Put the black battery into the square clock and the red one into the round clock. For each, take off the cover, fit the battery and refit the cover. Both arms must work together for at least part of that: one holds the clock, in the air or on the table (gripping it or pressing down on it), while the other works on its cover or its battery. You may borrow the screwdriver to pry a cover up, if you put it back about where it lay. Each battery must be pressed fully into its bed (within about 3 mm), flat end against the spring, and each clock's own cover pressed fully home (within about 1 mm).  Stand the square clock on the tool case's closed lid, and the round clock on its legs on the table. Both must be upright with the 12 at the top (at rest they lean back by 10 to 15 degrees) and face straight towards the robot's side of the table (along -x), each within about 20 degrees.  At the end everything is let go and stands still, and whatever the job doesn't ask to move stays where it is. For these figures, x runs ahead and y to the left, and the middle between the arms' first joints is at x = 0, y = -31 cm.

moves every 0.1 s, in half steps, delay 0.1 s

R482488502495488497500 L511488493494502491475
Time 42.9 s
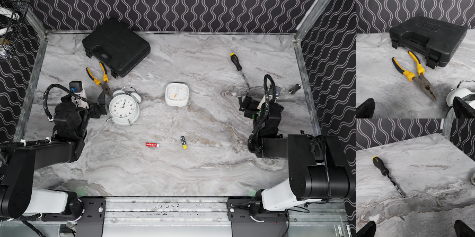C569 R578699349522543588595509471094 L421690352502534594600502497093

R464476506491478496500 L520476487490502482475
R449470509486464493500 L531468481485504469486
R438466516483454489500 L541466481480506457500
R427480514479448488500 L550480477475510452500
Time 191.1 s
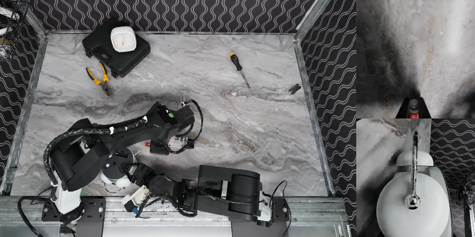C569 R457703285416530545472405510053 L483713307486599501489500401013

L498500500500500500488
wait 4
L500484500
L500468500
L500444502500500498490
L501420506499500494490
L491394504499504478490
L474376495496508462490
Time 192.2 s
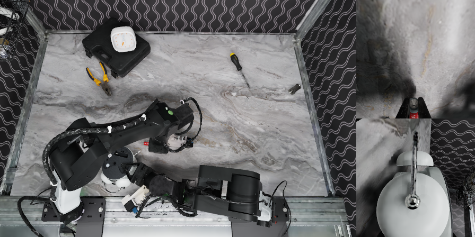C569 R457703285416530545472405510053 L482709308485599500490498401013

L444372478491512451490
L422380464486516448490
L424408455485518452490
L437428455486520456490
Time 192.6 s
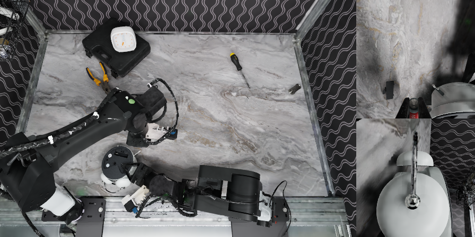C569 R457703285416530545472405510053 L470692308507600499489500401013

L447442455487522460490
L469456464489518470490
L469462464490518463490
L467470462491520459490
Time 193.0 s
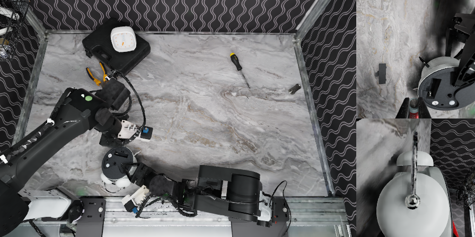C569 R457703285416530545472405510053 L459685304523597494485497401013

L469472462491518461490
L488484466492518457490
L509498467494520454490
L516502470493518459490
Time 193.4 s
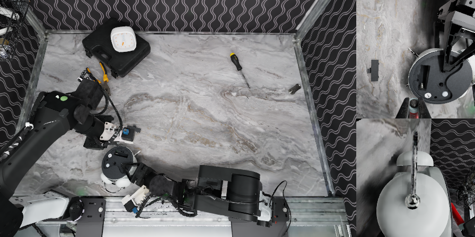C569 R457703285416530545472405510053 L451685300537592487480494402013

L525498484501514467490
L534492495505512474490
L534494495503508479490
L530494495504504483490
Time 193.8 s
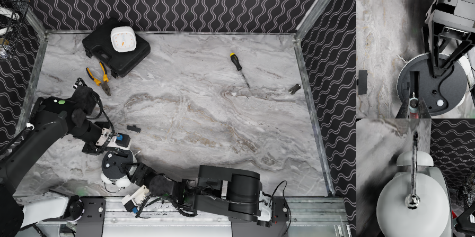C569 R457703285416530545472405510053 L451688297545587482475493403013

L530496495503502485490
L530496495503502487490
L532494495504502489490
L528490498502502489490
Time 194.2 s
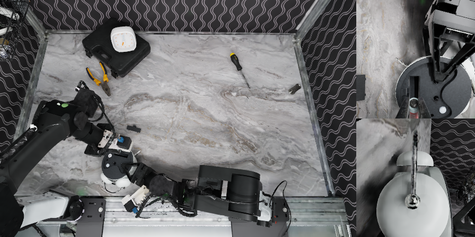C569 R457703285416530545472405510053 L452690297547586482474494404013

L524486499502500489490
L522482499502500489490
L520482498500500490490
L520482496500500490490
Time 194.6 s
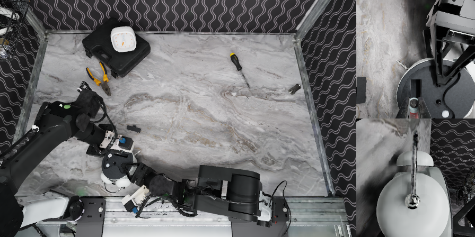C569 R457703285416530545472405510053 L453691297547586483473495404013

L520482496500500490490
L518484496500500492490
L512486499501500494490
L506490501
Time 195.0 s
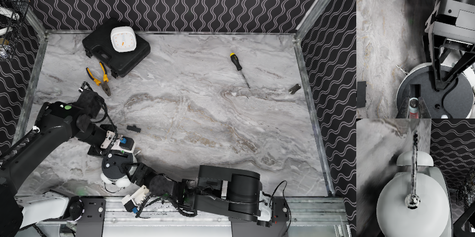C569 R457703285416530545472405510053 L455690296550585482473495404013

L503494503
L501496504
L501496504
L499496504
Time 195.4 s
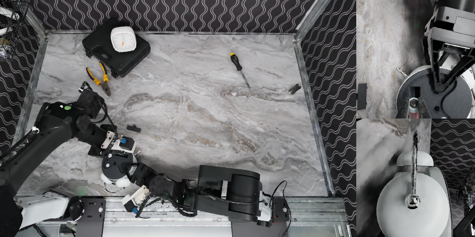C569 R457703285416530545472405510053 L456689296551584482473496404013

L499496504
hold
hold
hold
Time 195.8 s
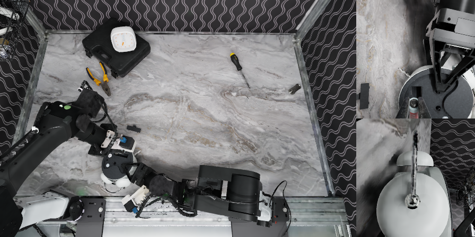C569 R457703285416530545472405510053 L456689296551584483473496404013

hold
L503506493498502490490
L507512486496504480490
L509520484494506481490
L507526486494504483490
L508528492497504486490
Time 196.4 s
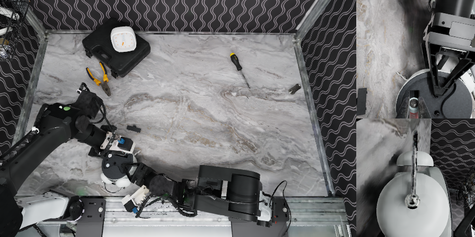C569 R457703285416530545472405510053 L457689295556581481472497404013

L507532494495502489490
L500532498496502491490
L493528504496500493490
L486524503
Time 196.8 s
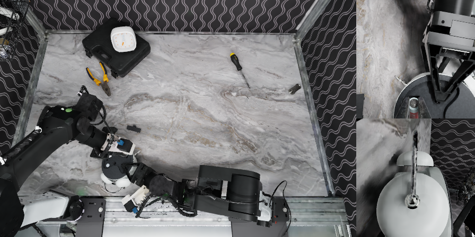C569 R457703285416530546472405510053 L457692295560578480471497404013

L484522503
L484524502498502502490
L482526500499504506490
R499498496 L480528500500504510490
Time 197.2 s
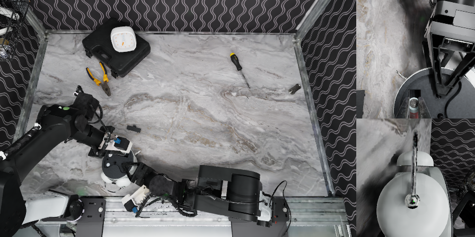C569 R457703286417530546472405510053 L456693296561577480471498404013

R499498496 L474530502502502516490
L475532499502502520490
L477534499506500525490
L481534498506500527490
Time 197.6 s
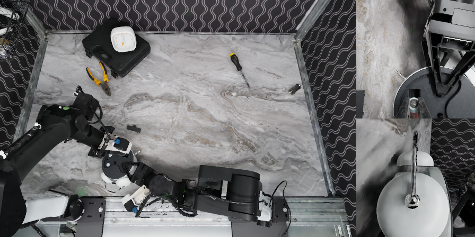C569 R457703286417530546472405510053 L456693296561577480471498404013

L484534500507500529490
L482534500507498529490
L482536500505498530490
L482534500505496530490
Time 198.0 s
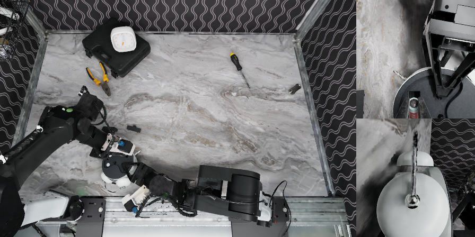C569 R457703286417530546472405510053 L456694295555581481469499405013

L482534500505496530490
L482532502507496529490
L482530504507496529490
L480530504506496525490
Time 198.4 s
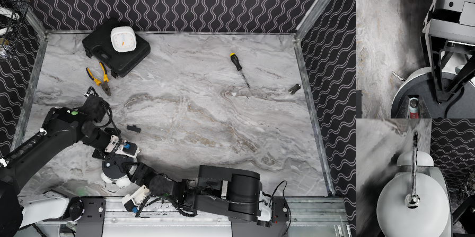C569 R457703286417530546472405510053 L457695295549585482469498405013

L479528505505496521490
L477526505502496518490
L479526505502496516490
L479526505502498516490
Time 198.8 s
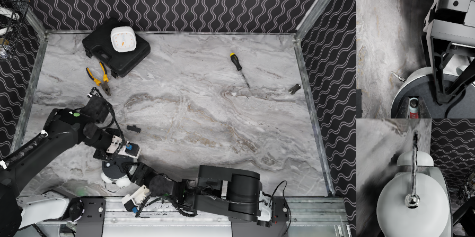C569 R457703286417530546472405510053 L457695295547587483470498405013

L479526505502498516490
L479524505503498516490
L478524503503498516490
L480524502503500514490
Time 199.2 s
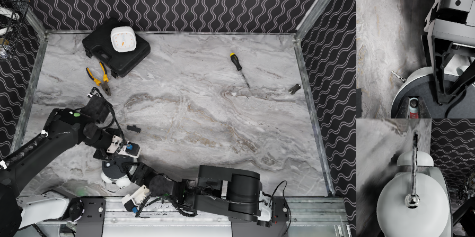C569 R457703286417530546472405511053 L458695295546587484470498405013

L480522502501500514490
L482522500501500514490
L482522500501500512490
L482522502501500512490
L482522500501500512490
L482522500501500512490
L482522500501500512490
L482520500501500512490
L482520500501500512490
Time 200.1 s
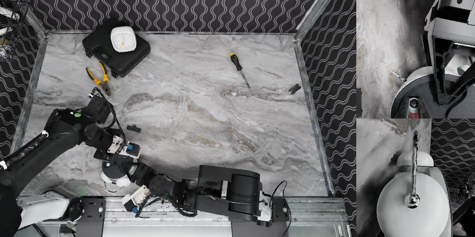C569 R457703286417530546472405511053 L457696295545588484470498405013

L482520500501500512490
L482520502501500512490
L482520502500500510490
L482520500500500510490
L482520500500500510514
L482520500500500510508
L482520500500500510506
L493506497
L499502494
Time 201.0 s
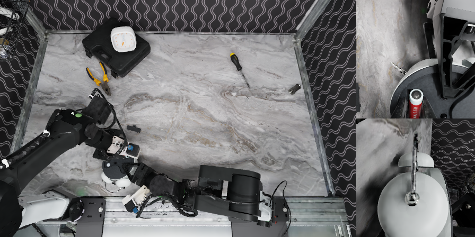C569 R457703285416531545471405511053 L455698296541590486470498405021

R498498502 L501502494
R498498502 L501502494
R499498504 L501494494498500500500
R499498504 L501488494498500502500
R498498502 L501482494499500504500
R498498502 L501476494499500506500
R498498502 L503468495499500504500
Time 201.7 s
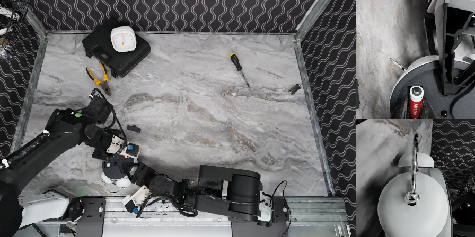C569 R457703285416531545471405510053 L454699296537592487471498404021

R499498504 L511460495500500500500
R498498502 L518460496
R498498502 L524460497500500490500
L526462498499500488500
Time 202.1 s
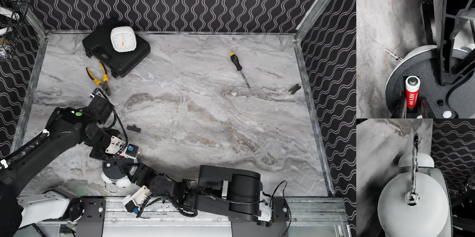C569 R457703285416531545470405510053 L451698296530595487471496404021

R498498502 L529464500501500485500
R498498502 L531464499500500484500
R498498502 L531466499500500484500
R498498502 L529468500500500484500
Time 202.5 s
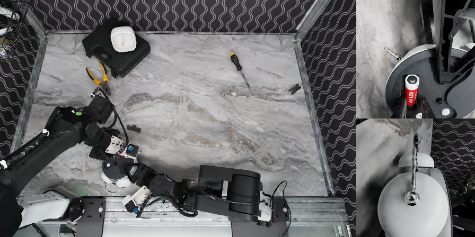C569 R457703285416531545471405510053 L451697296529595487471496404021

R498498502 L524476497499500486500
L517486494498500490500
L509494494496500493500
L505498497
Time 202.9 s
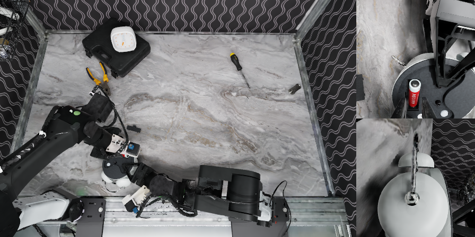C569 R457703285416531546471405510053 L454694296534593487471497404021

hold
hold
L497502503
L497502503
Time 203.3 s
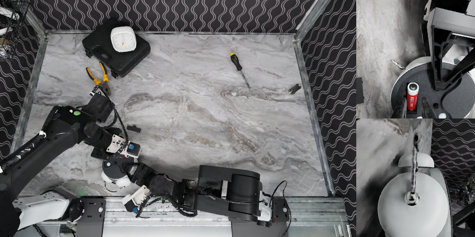C569 R457703285417530546471405510053 L455694295536592486471497404021

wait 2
L498502502500502502486
L498502502500502502486
L498500502500502502494
hold
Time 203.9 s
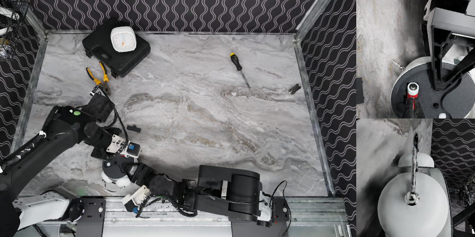C569 R457703285417530546471405510053 L455694295536592486471497404004

hold
hold
L502508500503502503500
L505516497505504505500
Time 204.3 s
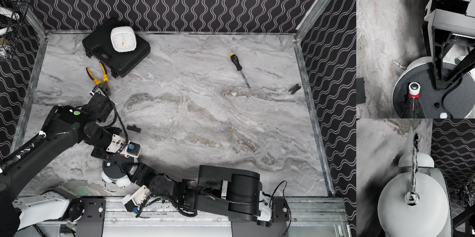C569 R457703285417530546471405510053 L455693296536592486470498405004

L508522498505504505500
L510526498507504505500
L503530495503500505500
L498530492
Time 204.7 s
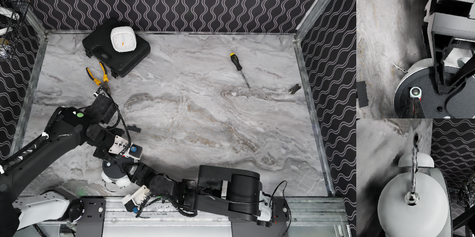C569 R457703285417530546471405510053 L456695295534593488467500406004

L496526493499498504500
L496526491497498505500
L495528489495500505500
L495530485495500505500
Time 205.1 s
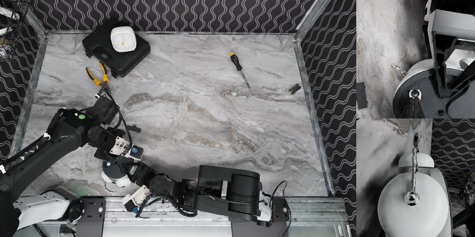C569 R457703285417530546471405511053 L456696295534593489467501406004

L494532483493500506500
L496532482493500506500
L496530482493500506500
L496528482493500506500
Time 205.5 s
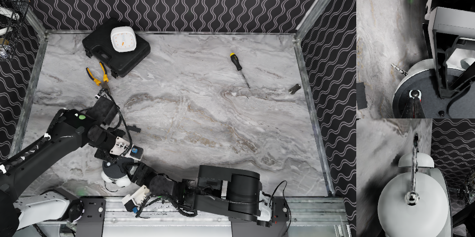C569 R457703285417530546471405511053 L456696296534593489467501406004

L496528482493500506500
L496528482493500506500
L496528482493500506500
L497522486493498504500
L495510489495498503500
L495508489495498503500
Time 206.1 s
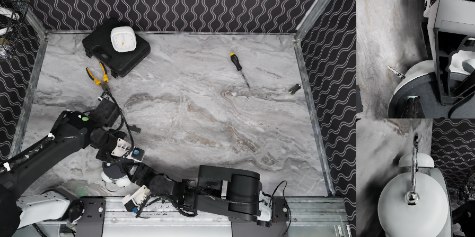C569 R457703285416530546471405511053 L457699295533594489466500406004

L495508489
L495508489
L495508489
L495508489
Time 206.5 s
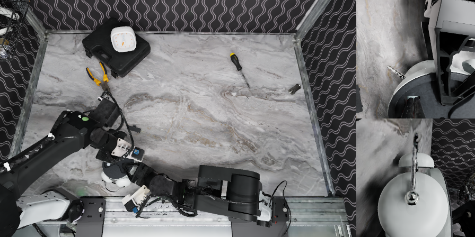C569 R457703285416530546471405511053 L457699295533594489467500406004

L495508489
L495508489
L495508489
L495508489
L494496493
L493482495498500500500
L492470500
L491458504500500500500
L492454512502490500500
L495456522504480499500
L496462530505466497500
